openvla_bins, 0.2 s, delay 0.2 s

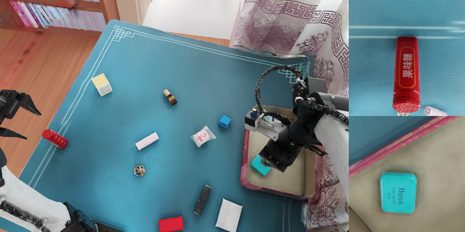R 265 98 625, -6 44 90, 65 -66 36, 74. L -384 23 614, 36 48 80, 28 -87 39, 67. Camera 699, 0 -42 -91

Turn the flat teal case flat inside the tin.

128 127 128 128 129 128 200 128 128 128 128 128 128 185
